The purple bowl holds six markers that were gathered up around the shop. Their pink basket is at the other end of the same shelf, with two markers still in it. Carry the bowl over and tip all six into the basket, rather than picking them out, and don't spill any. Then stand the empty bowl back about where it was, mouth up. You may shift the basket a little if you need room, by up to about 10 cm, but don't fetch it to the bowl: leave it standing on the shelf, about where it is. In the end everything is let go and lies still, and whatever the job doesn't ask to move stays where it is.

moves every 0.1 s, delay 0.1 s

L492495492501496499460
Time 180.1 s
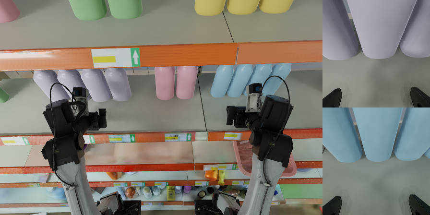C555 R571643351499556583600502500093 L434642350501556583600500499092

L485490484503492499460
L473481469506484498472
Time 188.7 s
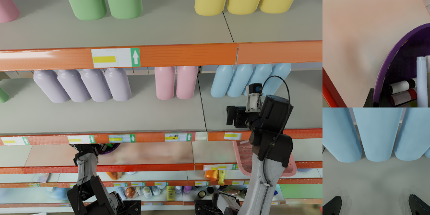C555 R571643351499556583600502500093 L407729346469585543549476584007

L573502505500513499494
L572502502500512499494
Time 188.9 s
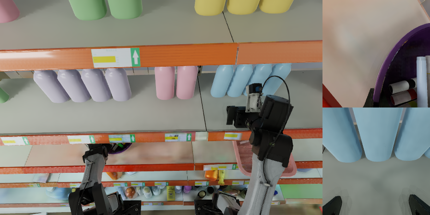C555 R571643351499556583600502500093 L421729348474585545558476578007

L572501500500512499494
L573498500501511499494
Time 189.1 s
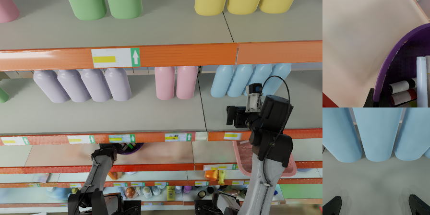C555 R571643351499556583600502500093 L434729349480586548566476571007

L574495502502511499494
L574491500504510499494
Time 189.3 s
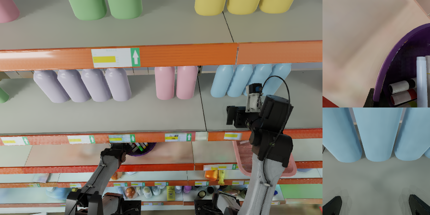C555 R571643351499556583600502500093 L451729348488586550575475561007

L575488500505509499494
L576484499507507498494
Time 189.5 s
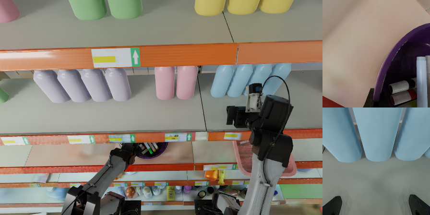C555 R571643351499556583600502500093 L461729347492586551579475555007

L576483498508506497494
L577480497509505495494
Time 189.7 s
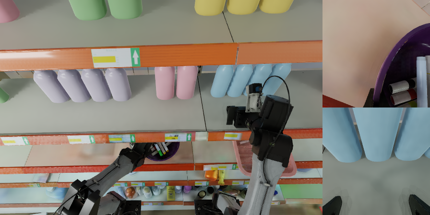C555 R571643351499556583600502500093 L477727345499584554584472546007

L578479497510505494494
L580475496511504493494
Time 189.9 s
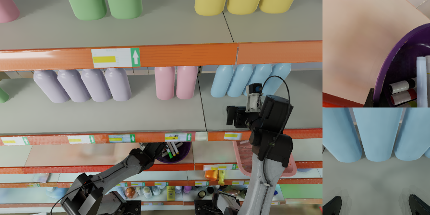C555 R571643351499556583600502500093 L487725344503583555586469541007

L581473496512503492494
L582470497513502491494
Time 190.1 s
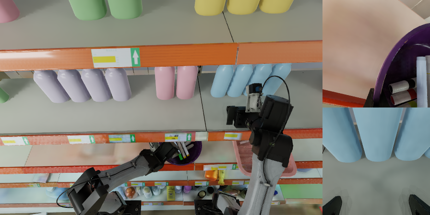C555 R571643351499556583600502500093 L503722341511580559587464533007

L581469497514501491494
L580469498514500491494
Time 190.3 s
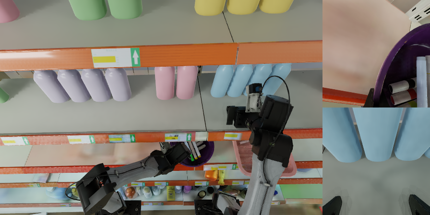C555 R571643351499556583600502500093 L517718340517577562587459528007

L580469498514500490494
L580468500515500491494
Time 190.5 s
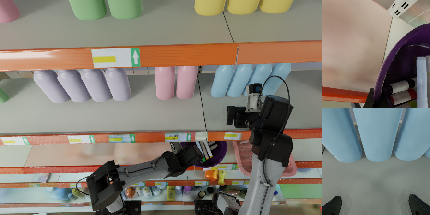C555 R571643351499556583600502500093 L526715339520573565586455524007

L580468501516500492494
L580469504518500493494
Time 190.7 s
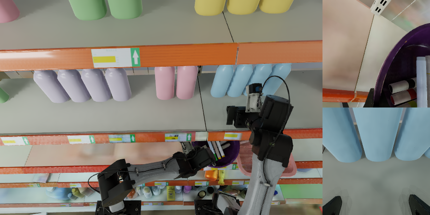C555 R571643351499556583600502500093 L543709339526567570584449518007

L579470506519500494494
L577474510521499497494
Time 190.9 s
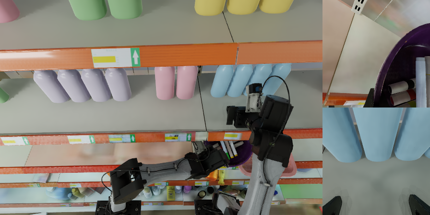C555 R571643351499556583600502500093 L553706340530562573582444514007

L576478512522500499494
L572488521524499504494
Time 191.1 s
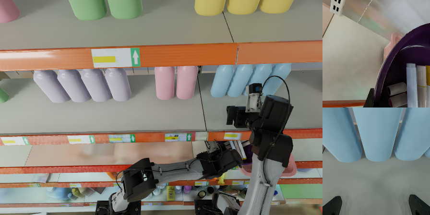C555 R571643351499556583600502500093 L570701342533551579579439506007

L567497527525499508494
L552506537524499513494
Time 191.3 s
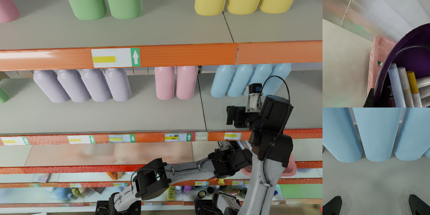C555 R571643351499556583600502500093 L582700347534542584579439499007

L538512543522500517494
L525509543518502517494
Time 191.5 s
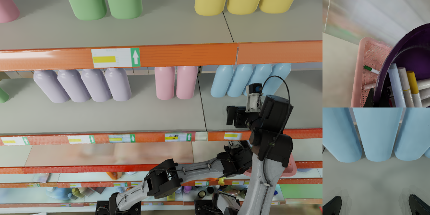C555 R571643351499556583600502500093 L589701350534536587581443492007

L516505545515503516494
L509500537512502513494
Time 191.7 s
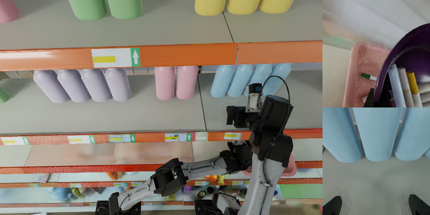C555 R571643351499556583600502500093 L593703357533532589586450486007

L509499525510503510494
L507496509506502505494
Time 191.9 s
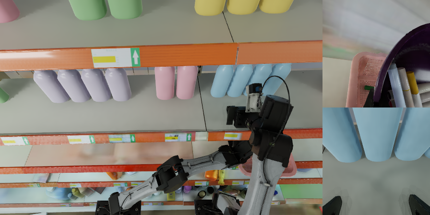C555 R571643351499556583600502500093 L593703364531529591588456484007

L505494499504501502494
L504495497
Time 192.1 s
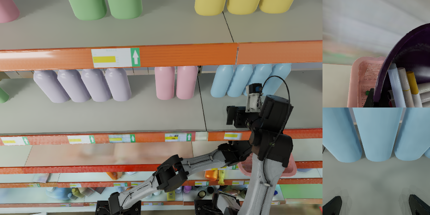C555 R571643351499556583600502500093 L593702366531527591590460482007

L504496497
L504497497
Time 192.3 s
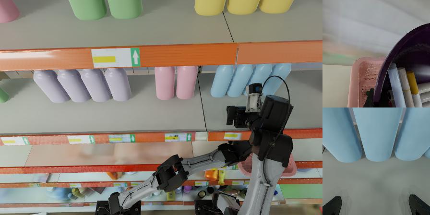C555 R571643351499556583600502500093 L593702366531527591590461481007

L504497497
L504497498
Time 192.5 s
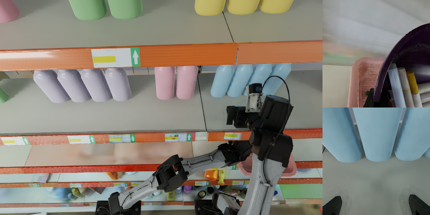C555 R571643351499556583600502500093 L593702366531527591590461481007

L504497498
L504497498
L504497497
L504497497
L504497498
L504497498
L504497497
L504497497
L506500506504500501494
L509502515507500503494
L514501522512503506494
